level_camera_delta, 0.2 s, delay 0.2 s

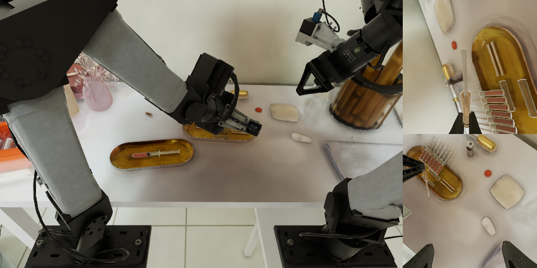R 257 293 467, -34 88 34, 77 5 64, 75. L 79 404 500, 43 60 67, -34 80 -50, 7. Camera 486, 3 70 72, 100 -4 0

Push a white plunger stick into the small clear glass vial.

R539463497511498502517 L501485502481485504493
